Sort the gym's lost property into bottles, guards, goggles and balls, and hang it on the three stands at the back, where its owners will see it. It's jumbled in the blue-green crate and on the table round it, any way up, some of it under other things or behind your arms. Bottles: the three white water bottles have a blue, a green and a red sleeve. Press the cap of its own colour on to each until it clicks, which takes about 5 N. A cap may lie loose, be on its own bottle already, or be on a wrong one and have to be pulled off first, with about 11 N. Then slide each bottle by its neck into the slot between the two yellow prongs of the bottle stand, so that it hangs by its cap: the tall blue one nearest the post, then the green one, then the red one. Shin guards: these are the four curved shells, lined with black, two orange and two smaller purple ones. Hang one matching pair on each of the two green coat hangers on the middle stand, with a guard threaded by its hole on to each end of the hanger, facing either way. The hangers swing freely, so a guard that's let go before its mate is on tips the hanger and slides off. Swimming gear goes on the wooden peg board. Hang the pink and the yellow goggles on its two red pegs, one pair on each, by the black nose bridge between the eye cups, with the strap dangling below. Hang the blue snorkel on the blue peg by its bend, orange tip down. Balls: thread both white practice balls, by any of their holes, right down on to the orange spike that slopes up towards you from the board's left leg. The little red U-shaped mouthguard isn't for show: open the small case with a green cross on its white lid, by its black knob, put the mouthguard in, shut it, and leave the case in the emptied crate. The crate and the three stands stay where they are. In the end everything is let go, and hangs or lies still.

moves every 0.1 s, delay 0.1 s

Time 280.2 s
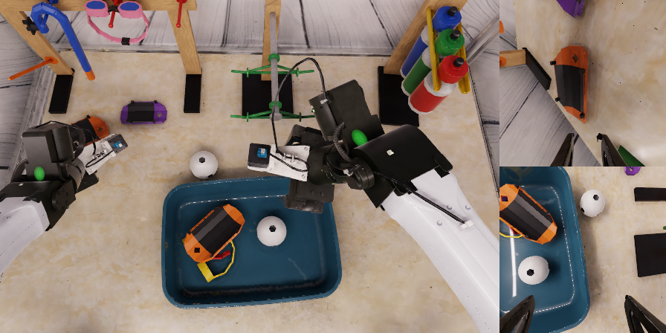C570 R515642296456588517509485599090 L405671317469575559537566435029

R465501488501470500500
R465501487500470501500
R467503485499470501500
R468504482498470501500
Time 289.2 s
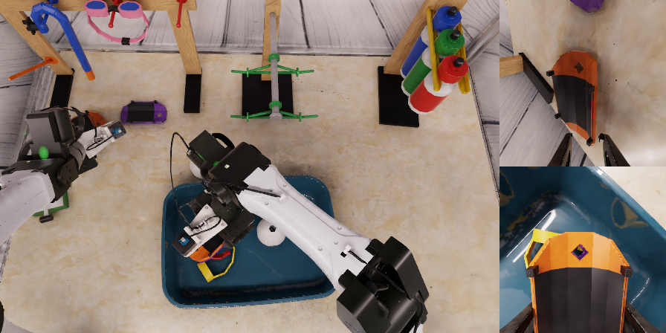C570 R482671275468590471429498571073 L400677328468575558535566434032

R503485499 L501503499
R504486498 L501502500
R503485499 L501502500
R503487499 L500502500
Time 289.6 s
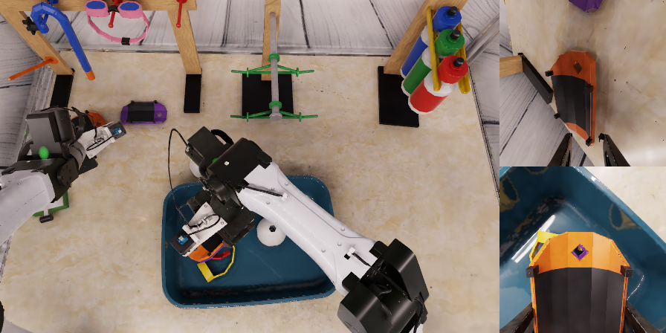C570 R482668275469590470429499571073 L400677328468575558534566434032

R503490499 L500502499
R503493499 L500502499
R503495499 L500502499
R502494499 L500502499
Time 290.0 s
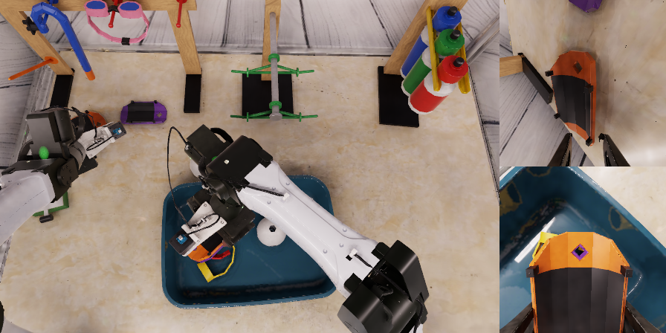C570 R482667274469590470429499571073 L400677328468575558534566434032

R502494500 L500502500
R502495500 L500502500
R501495500 L500502500
R501495501 L500502499
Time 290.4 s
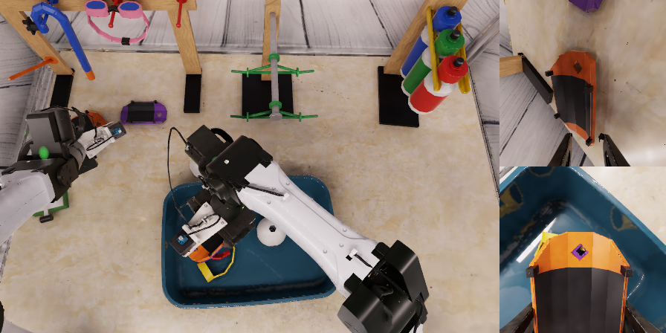C570 R482667274469590470429500571073 L400677328468575558534566434032

R501495501
R500495501
R500495500 L500502499
R500495500
R500495500 L500502499
R500496500
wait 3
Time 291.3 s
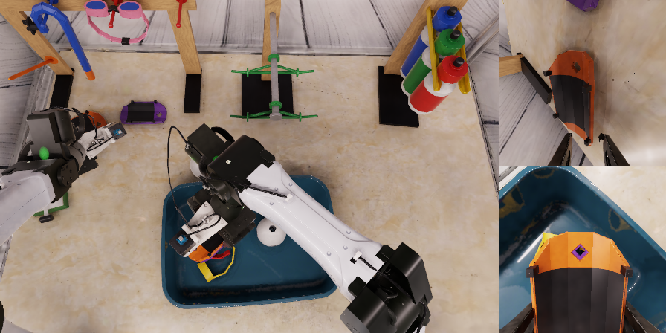C570 R482665274469590470429498571073 L400677328468575558534566433032

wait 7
L499503502
L498506504
L497509505
L497510506
L497505506
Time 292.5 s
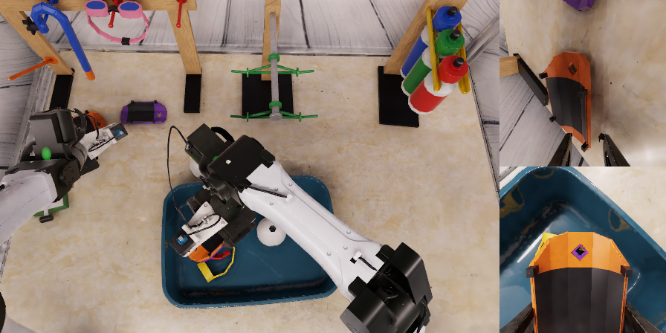C570 R482665274469590470429498571073 L400680328468575557534566433032

L496503507502499500500
L495502509
L495501508
L495503508
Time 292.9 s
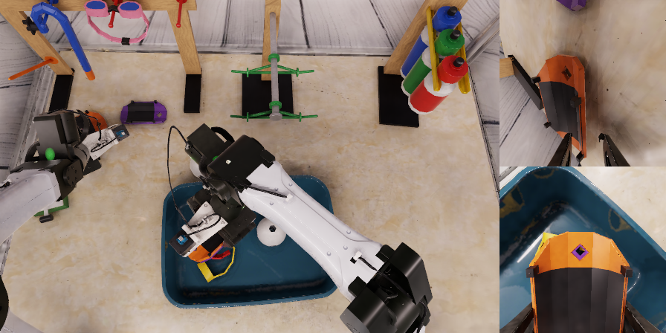C570 R482665274469590470429498571073 L400682329468576557535565433032

L495501509
L495499509503499500500
L495498508
L496498506
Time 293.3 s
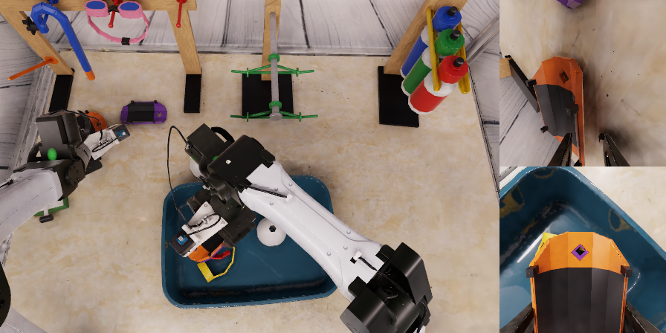C570 R482665274469590470429498571073 L399683330468575558535566434032

L496498505
L497498505
L497498504
L497498504
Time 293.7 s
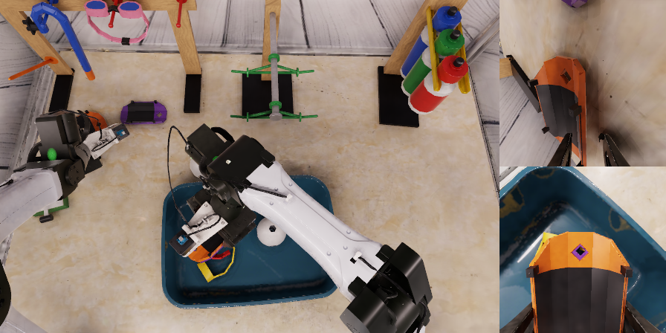C570 R482665274469590470429499571073 L399683331468575558535567434032

L498498503
L499498502
L501498501
hold
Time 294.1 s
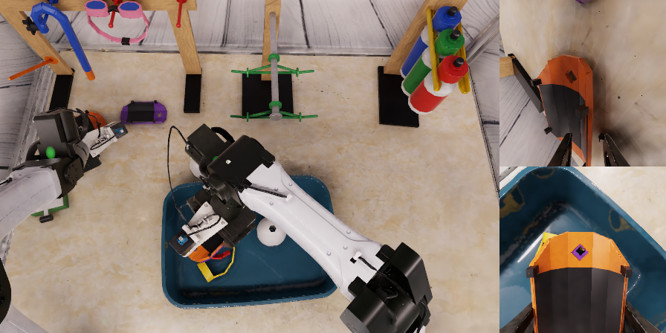C570 R482665274469590470429499571073 L398683331467574558535567435032

hold
hold
L501499500500500500467
L501500500500500500467
L501499500500500500487
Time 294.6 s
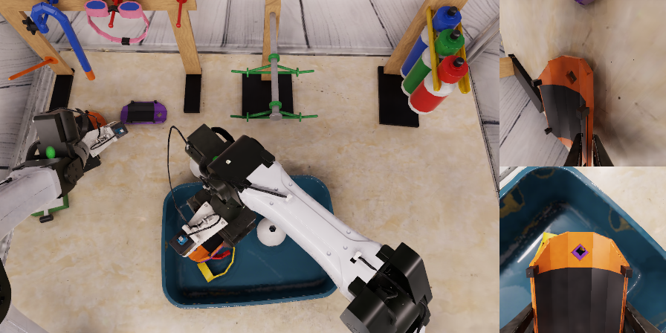C570 R482665274469590470429499571073 L398683331467574558535567435009

hold
hold
hold
L501489501
L501480501
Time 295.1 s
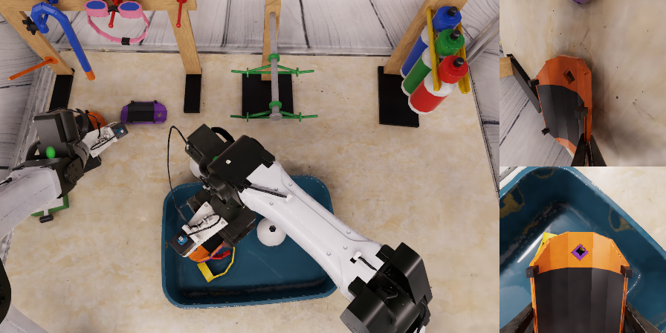C570 R482665274469590470429499571073 L398683331467575558535567434005

L501467501
L500455501
L499459501
L499469500503500501496
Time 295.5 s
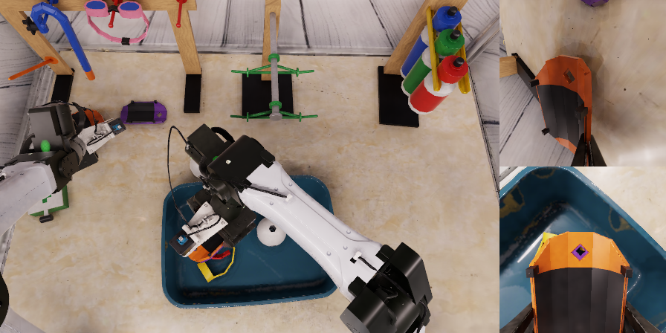C570 R482665274469590470429499571073 L398678332468576557536565433005

L500485497
L500493496
L500492497
L500491498
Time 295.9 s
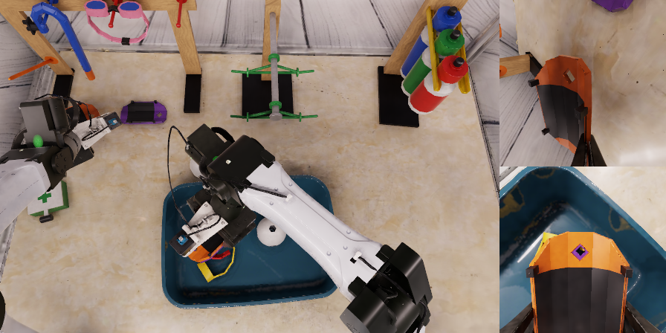C570 R482665274469590470429499571073 L398674332467575557536566434005

L500491499
L500491500
L500495500
hold
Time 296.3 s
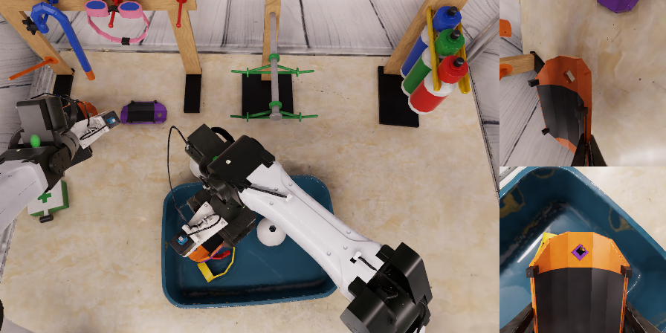C570 R482665274469590470429499571073 L398672332467574558536567435005

L500502499
L500503499
L500502499
L500502499
L500503499
L500502499
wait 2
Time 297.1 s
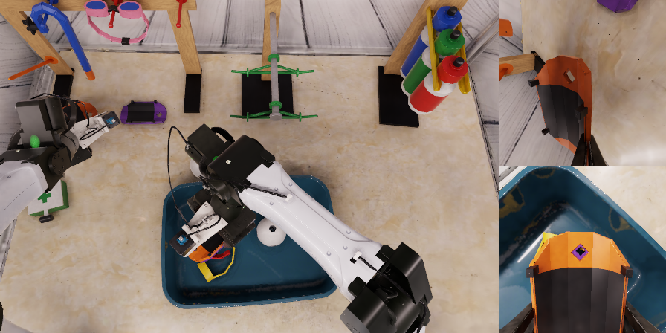C570 R482665274469590470429499571073 L398672331467574558535567435005

hold
R504482506500506503490 L509486507504501495496
R509463512500510505490 L517472514507502491496
R514452517500516509490 L527470521512502486496
R517441520501520513490 L534469529516502482496
R512446515502516513490 L528477524514501484496
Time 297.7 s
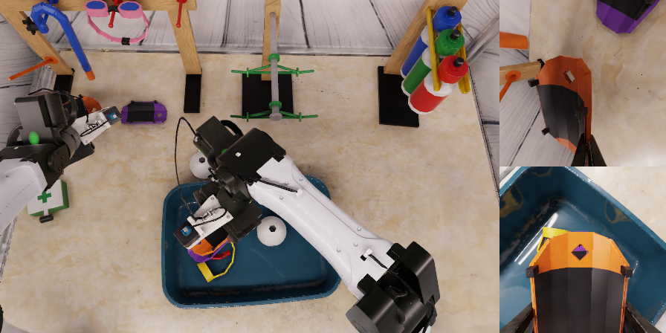C570 R486661277465590473436498576073 L402668334473574562538567437005

R510452513501517514490 L529483526514502482496
R510460514500518515490 L532484529516502480496
R514463515499521517490 L539485532517503477496
R516458520501522519490 L544487532518505475496
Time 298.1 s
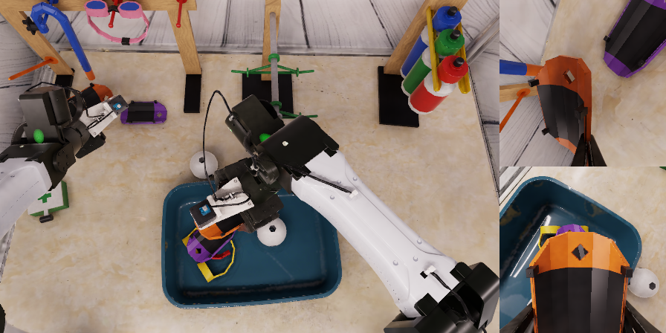C570 R492650281453586480450493587073 L411665339486570570548567443005

R516455522503523521490 L546492530516506473496
R514455521503522522490 L546497527514506473496
R515459520502521522490 L547502521511507472496
R515461520502520523490 L549502518510509472496
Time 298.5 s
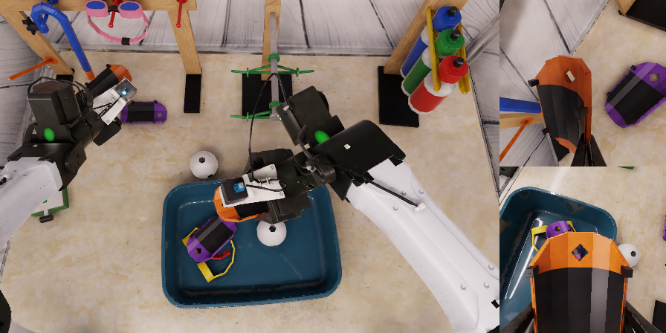C570 R502642286440579493474488596073 L424661346505560580559563450005

R517462521503520524490 L550499515509510472496
R517462521503519524490 L550496514509511472496
R518461522504518525490 L550495510508512472496
R518461523504517526490 L550494507507513472496
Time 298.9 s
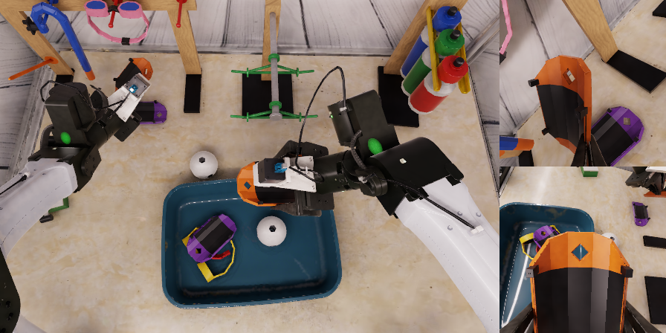C570 R511638290428569507498488599073 L438660349525550583569551449005

R520463524504517526490 L550494502506514473496
R520462525504516527490 L550493499505515473496
R522462528505515527490 L550493495504516474496
R523462530505513528490 L550492493503517474496
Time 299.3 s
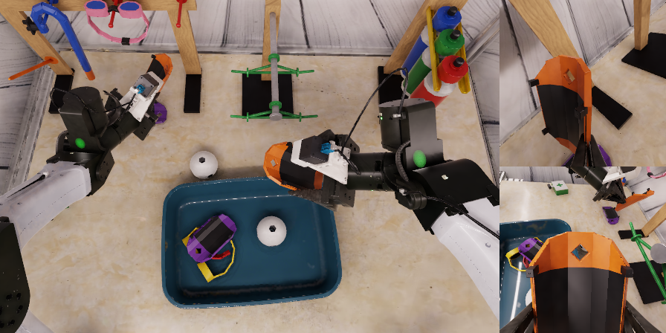C570 R521634296419555522521492597073 L452657348545537581573536442005

R524464533506512527490 L549493490502518476496
R525466535506510526490 L548494488501518477496
R517467528507506521490 L537496489500515482496
R515472530508504519490 L538499490499514485496
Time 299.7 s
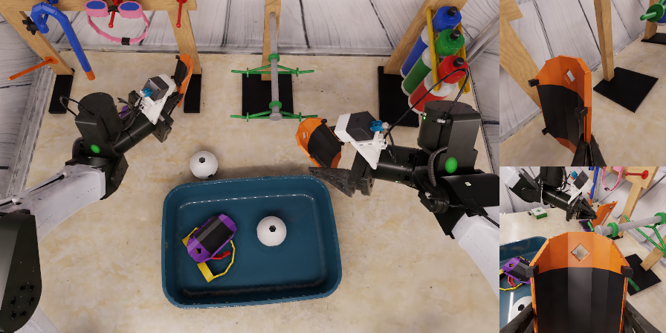C570 R531631304414537536538500592073 L466654345564524573570522432005

R515481532506503518490 L541502492499513486496
R516488532504503516490 L542505493499512488496
R518492536504504515490 L531505496499509491496
R517492538506504515490 L516500500500505494496
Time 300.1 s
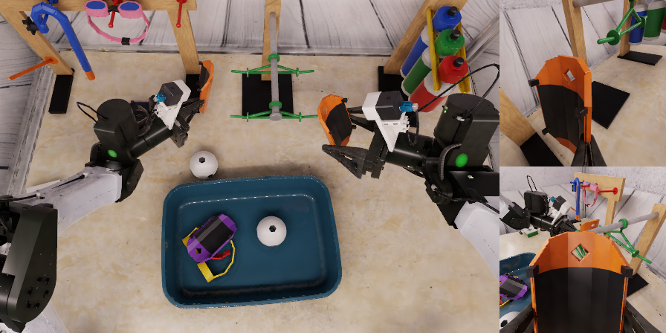C570 R537630313412524542544507589073 L477655341574518565563512424005

R513492535507503513490 L505495504502502496496
R513496535507503512490 L501496506502501497496
R512498536507502512490 L501497506502501497496
R510496534508502510490 L501498506502501498496
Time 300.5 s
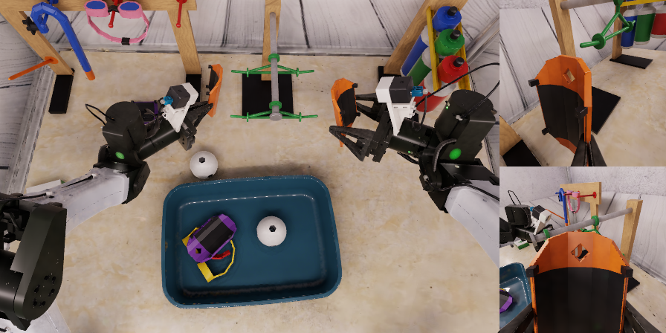C570 R542636324413515546548514587073 L481654340576516562562510422005

R510498535509502510490 L500499505
R509497535511503510490 L499501503
R508494532512502509490 L499502501
R504502528511502510490 L499502501
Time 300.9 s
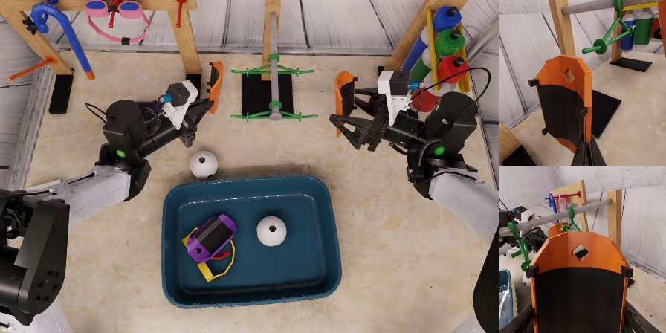C570 R545644333413508549549521584073 L481654341577514562561510421005

R500503525511502510490
R498504523512501510490
R499495516511501507490
R496490512512502506490
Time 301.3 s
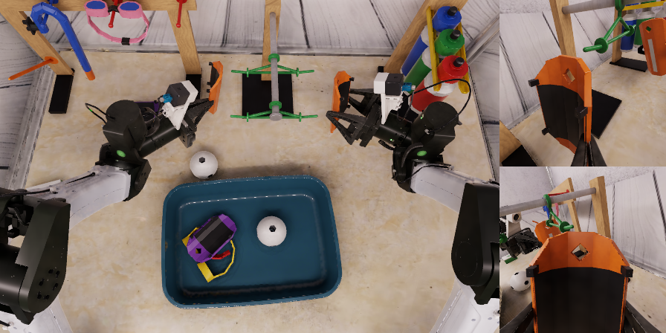C570 R545654340413500550548527584073 L481654341577514562561510421005

R493487509512502505490
R491490509512502504490
R491496508509502504490
R493496508508502504490
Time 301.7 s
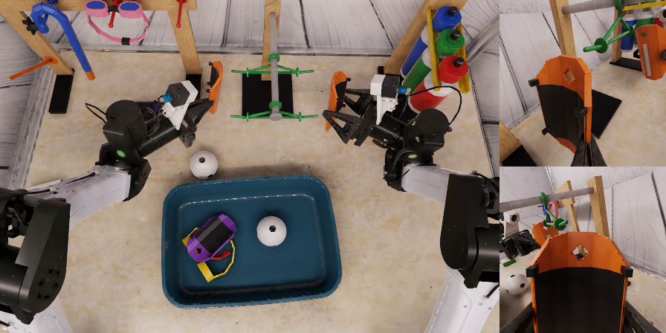C570 R544656341413496550547526584073 L481654341577514562561510421005

R495493508509502504490
R496491508509502503490
R495491507509502503490
R494492507509502503490
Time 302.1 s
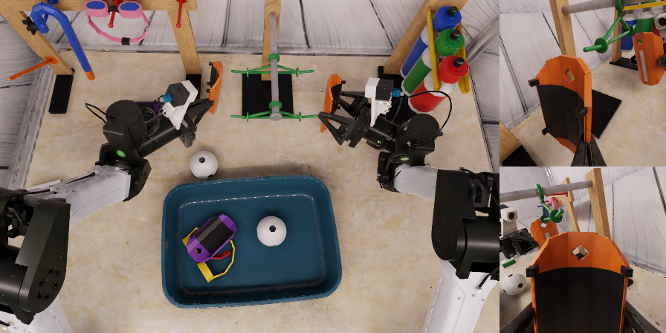C570 R542659342413493550546527584073 L481654341577514562561510421005

R495492507508502503490
R496491506508503502490
R498488505508503502490
R499486505508503502490
